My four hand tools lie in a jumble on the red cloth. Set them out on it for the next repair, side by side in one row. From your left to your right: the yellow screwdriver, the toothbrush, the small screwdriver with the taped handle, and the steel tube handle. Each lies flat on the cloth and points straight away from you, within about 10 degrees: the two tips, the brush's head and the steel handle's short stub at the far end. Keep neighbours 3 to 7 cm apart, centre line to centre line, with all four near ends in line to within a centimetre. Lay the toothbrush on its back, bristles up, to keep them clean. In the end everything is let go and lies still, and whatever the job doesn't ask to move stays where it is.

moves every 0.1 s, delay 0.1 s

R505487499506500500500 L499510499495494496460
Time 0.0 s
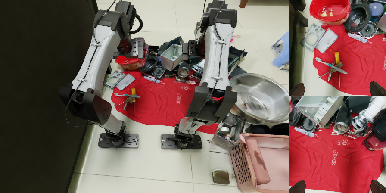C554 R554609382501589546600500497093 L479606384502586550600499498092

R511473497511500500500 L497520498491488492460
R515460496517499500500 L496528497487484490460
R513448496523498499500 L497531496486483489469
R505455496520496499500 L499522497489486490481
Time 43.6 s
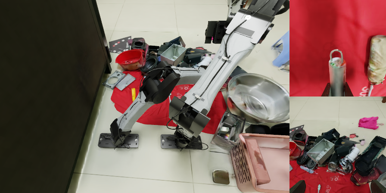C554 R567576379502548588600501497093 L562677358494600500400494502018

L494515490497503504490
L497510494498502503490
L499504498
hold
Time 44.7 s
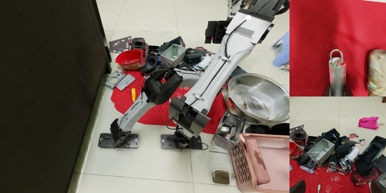C554 R567576379502548588600501497093 L560681355490599498401490505018

L501497500
L501497500
L501497500
L501497500
L501497500
L501497501
L500497501
L501497501
L501497501
L501497501
L501497501500500499522
L501497501500500499522
L501497501500500499517
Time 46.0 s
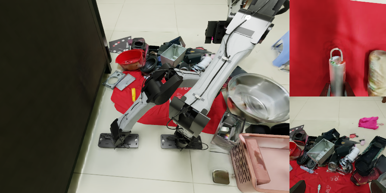C554 R567576379502548588600501497093 L560681355490599498401490505038

L501497501
L501498501
L501497501
L501489501501500497500
L502481502502500496500
L502468502503500494500
L502461501503500494500
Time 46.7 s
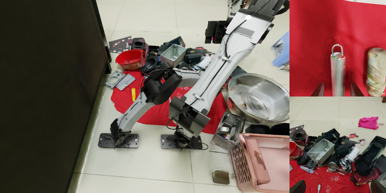C554 R567576379502548588600501497093 L561677355493600499400493505038

L502459502502500495507
L504461502502500497507
L504476502502486498500
L504489502502472498500
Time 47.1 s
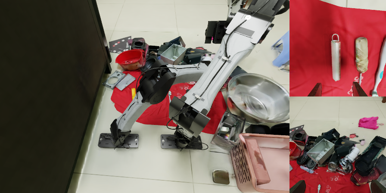C554 R567576379502548588600501497093 L561665355496600500400496503045

L501497501502455499500
L500499501502443499500
L500498501502436499500
L500499501502432499500
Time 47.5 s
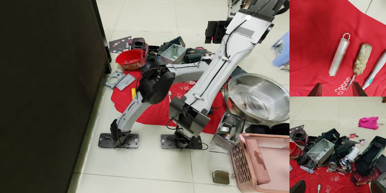C554 R567576379502548588600501497093 L561664355496600500410497457045

L500499501502430499500
L500499501502429499500
L500499501502429499500
L500499501502429499500
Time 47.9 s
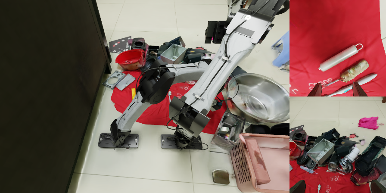C554 R567576379502548588600501497093 L561664356497600500456498410045

L500499501502434500500
L500498501502440500500
L486498507502452499500
L473498513502462499500
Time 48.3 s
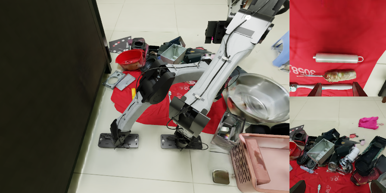C554 R567576379502548588600501497093 L561664355497600499514500401045

L469499512501474500500
L465500516502477500500
L462504516501478500500
L462505514501481502500
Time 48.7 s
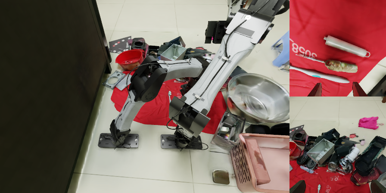C554 R567576379502548588600501497093 L550663359498600499539500408045

L461504516501480501500
L460504516501480501500
L461504515501481501500
L461504516501481501500
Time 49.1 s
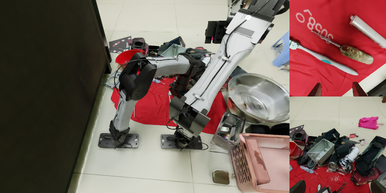C554 R567576379502548588600501497093 L539662364499600499554500416045

L460505515501481501500
L462506513501482501500
L461506514501481501500
L459506514500481501500
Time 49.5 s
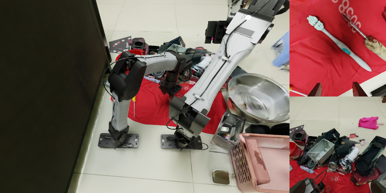C554 R567576379502548588600501497093 L526661369500600500571500430045

L461506513500482502500
L461506513500482502500
L460507513500482501500
L462507512500483501500
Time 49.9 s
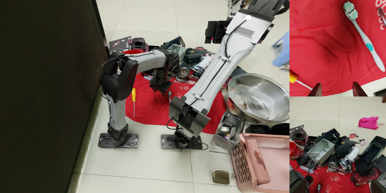C554 R567576379502548588600501497093 L514661374500600500584500446045

L461506512500482501500
L460506512500482501500
L462507511500483502500
L461507511500483502500
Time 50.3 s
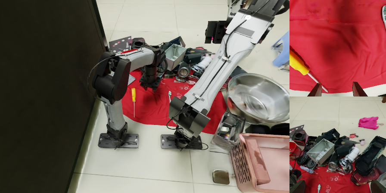C554 R567576379502548588600501497093 L502661378501600500593499463045

L460507512499482502500
L461507511499483502500
L463509510499483501500
L467510507499484501500
